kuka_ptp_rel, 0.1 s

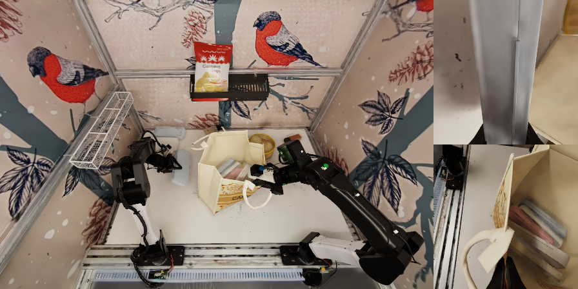R joints 33 69 77 -63 -32 -48, 190 -80 276, 11 70 -70, 99 -3 12, 4. L joints 12 114 86 -64 43 10, 376 267 94, 8 -67 -74, 3 -74 67, 27. Camera -124 58 887, 64 1 -77, 0 -100 -1

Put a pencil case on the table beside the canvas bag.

R: GRIP(0.0)
L: PTP_REL {A1 0.06, A2 0.28, A3 -0.48, A4 0.65, A5 0.22, A6 0.09}
L: GRIP(21.5)
